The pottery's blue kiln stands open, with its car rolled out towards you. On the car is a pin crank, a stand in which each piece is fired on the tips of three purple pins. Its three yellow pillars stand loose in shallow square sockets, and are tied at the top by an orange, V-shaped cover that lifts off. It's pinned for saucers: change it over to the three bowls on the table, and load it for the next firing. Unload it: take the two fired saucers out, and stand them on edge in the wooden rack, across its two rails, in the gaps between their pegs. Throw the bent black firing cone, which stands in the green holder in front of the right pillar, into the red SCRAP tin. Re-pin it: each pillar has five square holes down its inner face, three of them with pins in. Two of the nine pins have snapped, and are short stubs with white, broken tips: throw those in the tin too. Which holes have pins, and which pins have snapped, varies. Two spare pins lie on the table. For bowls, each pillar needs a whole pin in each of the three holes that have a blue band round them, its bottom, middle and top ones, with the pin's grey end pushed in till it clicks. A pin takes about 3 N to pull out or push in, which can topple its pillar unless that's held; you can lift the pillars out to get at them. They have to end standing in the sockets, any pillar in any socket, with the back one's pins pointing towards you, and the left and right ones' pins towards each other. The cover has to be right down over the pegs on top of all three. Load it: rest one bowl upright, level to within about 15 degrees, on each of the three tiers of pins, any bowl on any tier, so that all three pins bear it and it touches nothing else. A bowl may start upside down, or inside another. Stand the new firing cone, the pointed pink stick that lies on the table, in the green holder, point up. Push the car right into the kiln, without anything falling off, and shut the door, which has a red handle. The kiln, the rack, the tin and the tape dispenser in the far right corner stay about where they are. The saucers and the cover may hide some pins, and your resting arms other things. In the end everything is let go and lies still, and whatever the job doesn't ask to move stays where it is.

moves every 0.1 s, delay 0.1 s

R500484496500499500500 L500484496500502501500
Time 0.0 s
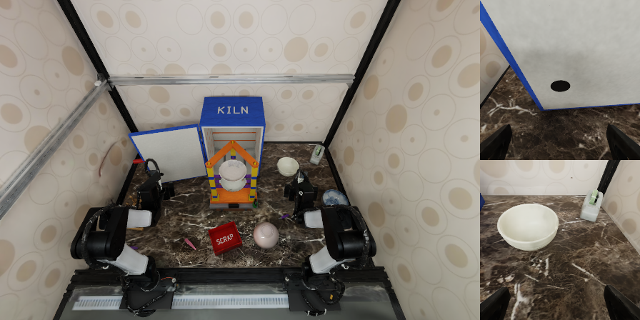C550 R570707385519542589598493483095 L405703382478541588597514518095

R500469492500497501500 L500467492500504501500
R499454489500496501500 L501452489501505502500
R500448490500495501500 L501446489501506502500
R496458486497492500500 L507458486498509503500
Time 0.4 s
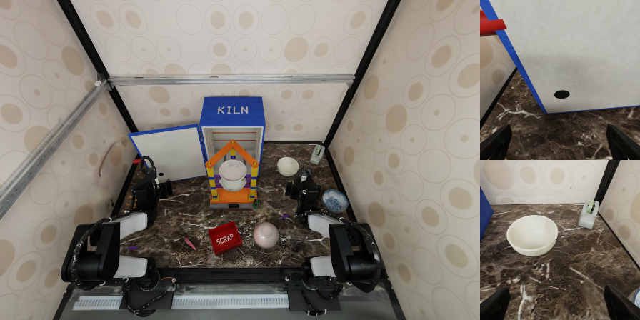C550 R570696383517538591599495484095 L406692380480538590598514516095

R492470481495490500500 L513471482495512504500
R484482474494485500500 L523485476495516505500
R477486471495481501500 L531490473497520506500
R482492479496485501500 L525495480498516505500
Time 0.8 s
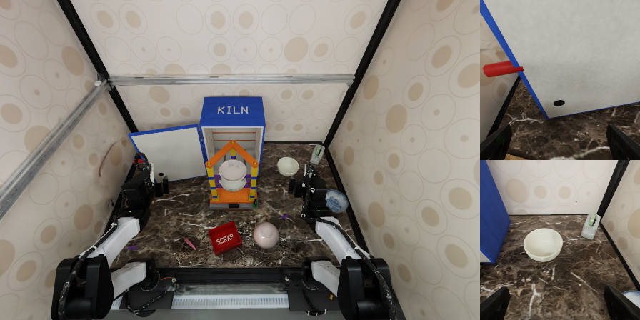C550 R568684378507537592600496493095 L408680374488536593598517506095

R478494478497483501500 L530501478498517505500
R475496475498481501500 L535506476498519506500
R478495477499483501500 L531505478499517505500
R476494474500482501500 L532500477501519506500
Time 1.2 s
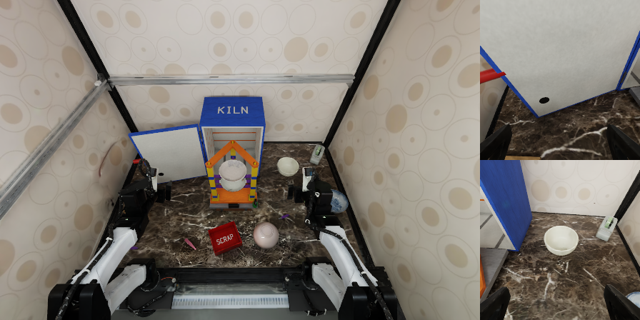C550 R561679371492537593600499509095 L416678367501534594597522491095

R474499472499480502500 L534499476501520506500
R478503475498483501500 L531501479500518505500
R476500473500482501500 L533501477501519506500
R472498471500480501500 L535502475501520506500
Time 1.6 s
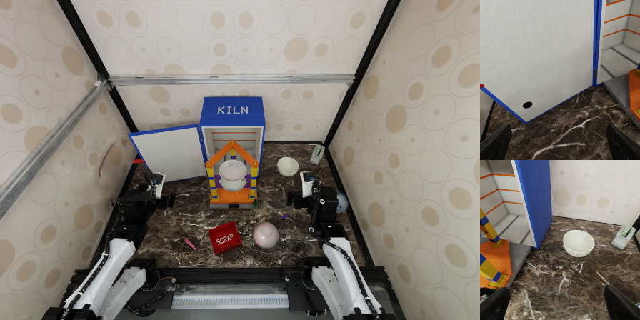C550 R555675364476533591597500525095 L424675361516531594593527475095

R476501475500482501500 L530503477500517506500
R475500473500481501500 L532500476501518506500
R474499471501480502500 L533500475501519506500
R477499474501483501500 L529501478501516505500
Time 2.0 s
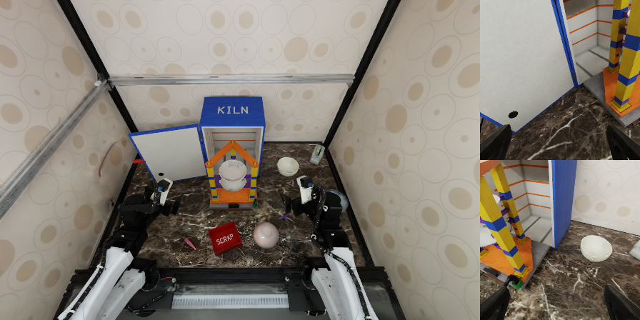C550 R548672356461529587591500541095 L433674354531529591586532461095

R477498473501482502500 L528501477501517505500
R477499474501482501500 L526500478502516505500
R477497474501483501500 L527501478501516506500
R483499481501487501500 L520501484501512504500
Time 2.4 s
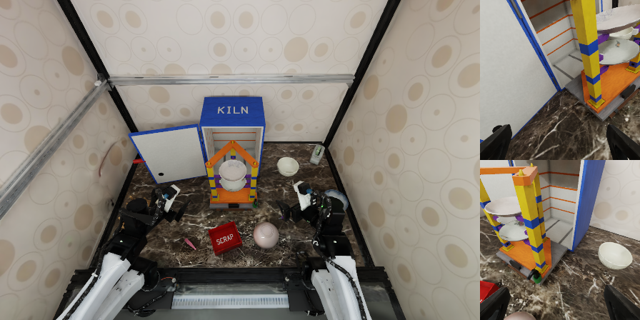C550 R542670349447525581584501555095 L441672348544528585577537448095

R489501488500491500500 L516500487501510504500
R493501492500495500500 L513497489502508503500
R495501494500496500500 L514495488502509503500
R497501495 L513493489503508502500
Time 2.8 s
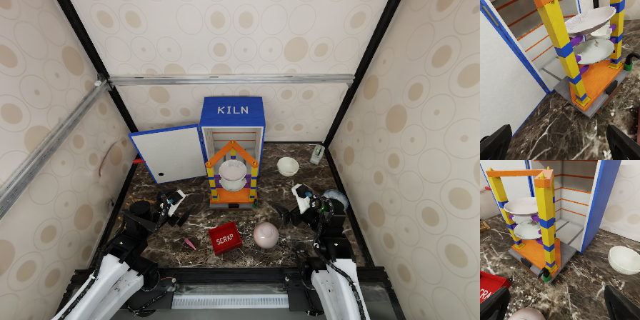C550 R539670346441524577580501560095 L446674344551530580570540441095

R497501496 L510493491503506501500
R497502496 L510490491503506501500
R497502496 L509491492503506501500
R498502497 L508491493503505501500
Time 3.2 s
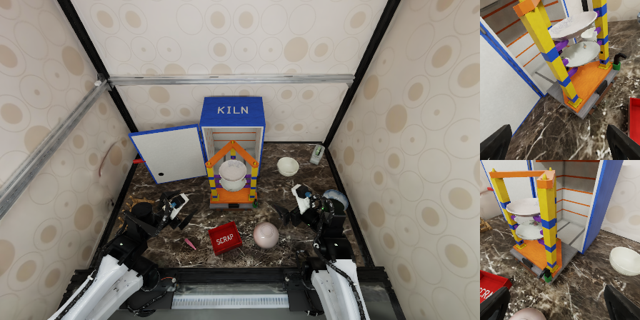C550 R539669346440524577579501561095 L449674341556531577565541437095

R498502497 L507489494503505501500
R498502497 L506489495503504500500
R498502497 L504489497503502500500
R498502497 L503489498503502499500
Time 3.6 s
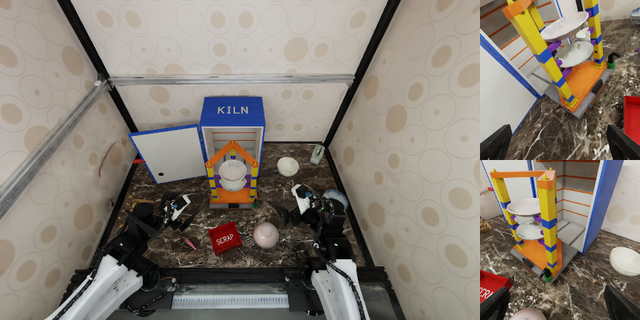C550 R539669346440524576579501561095 L450674340558531575563542434095

R498502497 L502489498503501499500
R498502497 L501489499503501499500
R498502497 L501489499503501499500
R498502497 L501489499503501499500
R498502497 L501489499503501499500
R498502497 L501489499503501500500
R498502497 L501490499
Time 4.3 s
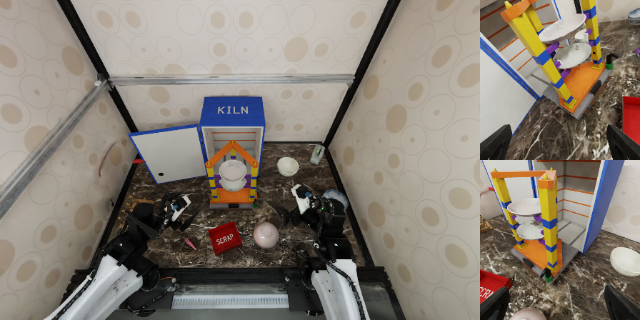C550 R538670346440524576579501562095 L451673340558531575562542434095

R499501498 L501493499
R499501498 L501497499
L501498499
L501498499
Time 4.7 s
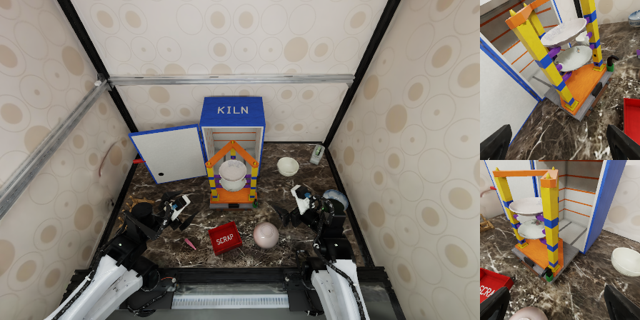C550 R538670345439524576578501563095 L451672340559530575562543435095

L501497499
L501498499
L501498499
L501498499
L501498499
L501498499
L501498499
L501498500
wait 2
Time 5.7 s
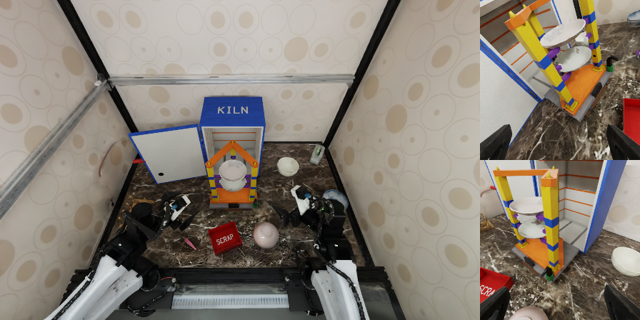C550 R538670345439524576578501563095 L451672340559529575562544435095

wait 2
L508496503501501507500
L515493506502503514500
L520491509503504520500
L517493513504502523500
L514495513504501524500
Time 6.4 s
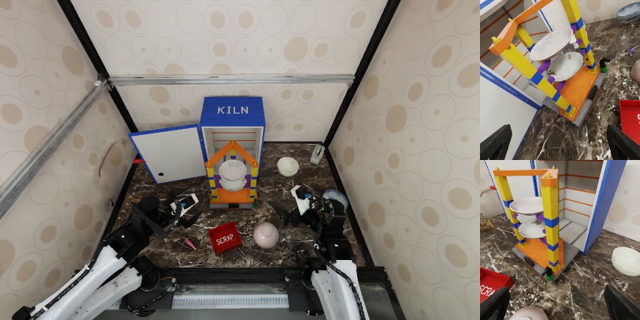C550 R538670345439524576578501563095 L458667340561535571551551431095

L513496513505501525500
L512496512505501525500
L511497511505501526500
L510498511505502526485
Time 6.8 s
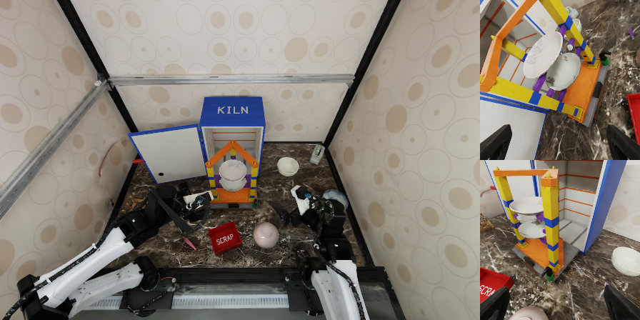C550 R538670345439524576578501563095 L465664343557544569535563431095

L509497510506503526485
L508498510506504526478
L509499509506505526486
L509499509506505526479
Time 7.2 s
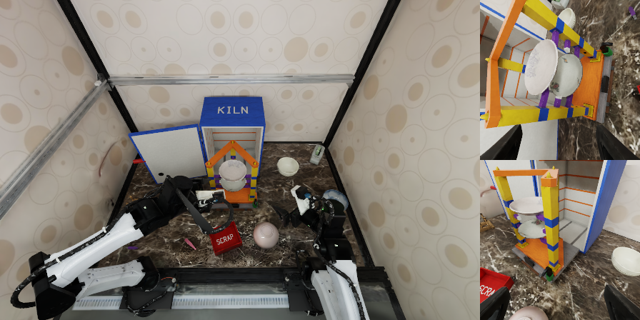C550 R538670345439524575578501563095 L471660346550552569515573433074

L509499509506506526486
L509500509506506526479
L508501510505506526486
L507507512504504523486
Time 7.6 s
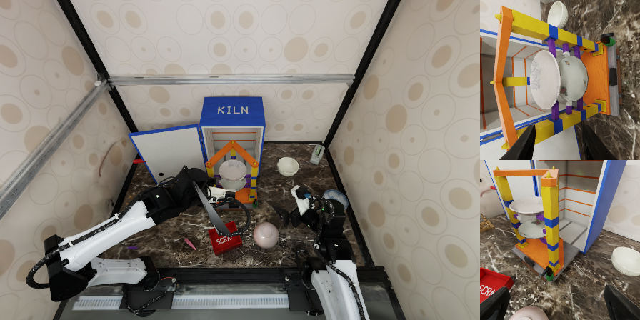C550 R538670345439524575578501563095 L478657349543559568490578439044

L505511513504503519493
L500513511502501514500
L499513510501500510500
L499510510501499506500
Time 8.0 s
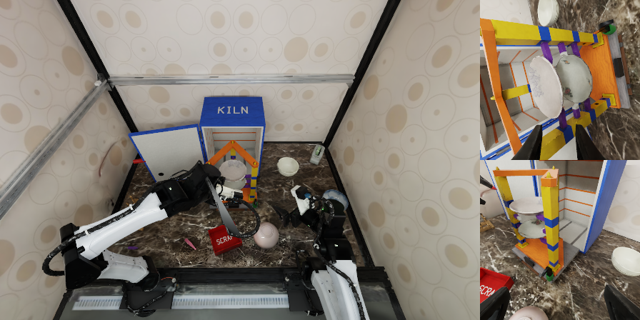C550 R538670345439524575578501563095 L482658353537563568474577442034

L499510510501499504500
L499510511501498503500
L501509511
L501510512
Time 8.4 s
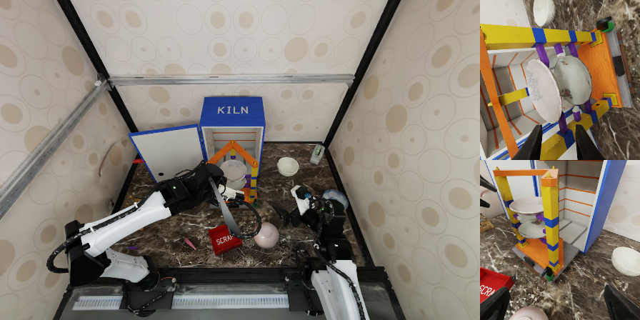C550 R538670345439524575578501563095 L483660354536564568470577443034

L500511513
L498508511
L497507509
L497506507
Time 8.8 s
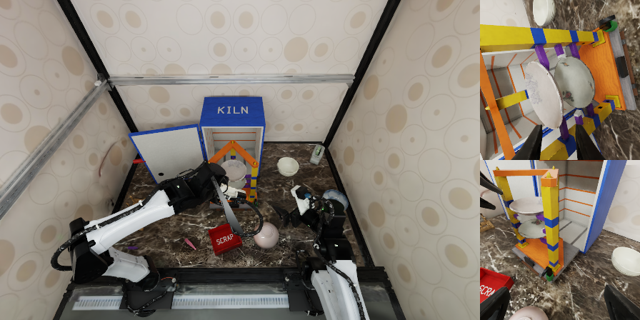C550 R538670345439524575578501563095 L484661356536564568470577444034

L496507506
L496507506
L496507506
L496507506
L496507506
L496507506
L496507506
L496507506
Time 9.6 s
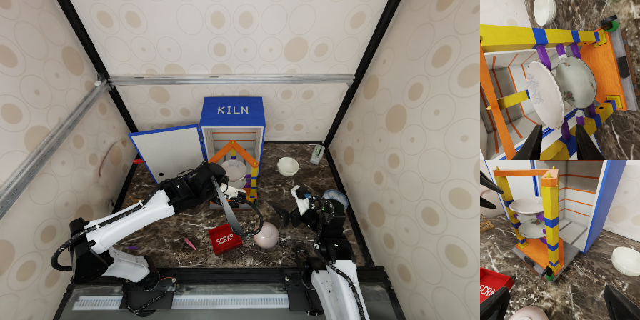C550 R538670345439524575578501563095 L484661356536564569470577444034

L497507504
L498506502
L498505501
L497505500
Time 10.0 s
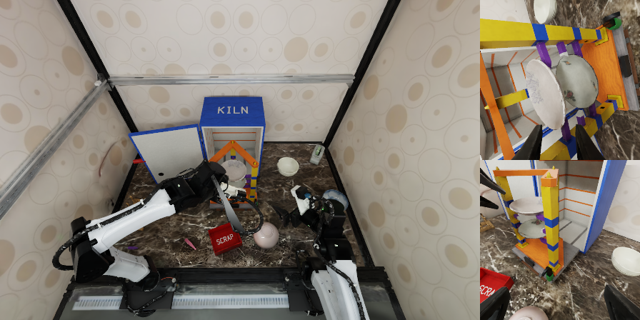C550 R538670345439524575578501563095 L484661357535563569471577444034

L497505500
L497505500
L497505500
L497505500
L497505500
L498505500
L498503500
hold
